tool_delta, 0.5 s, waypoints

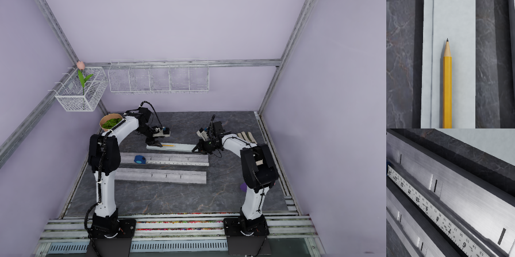R 3 776 474, -79 60 5, 60 78 19, 0. L -187 798 556, 51 86 4, -6 8 -99, 60. Camera 877, 0 77 63, 100 0 0

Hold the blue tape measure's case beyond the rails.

R505434542499504503500 L472539428500515498501
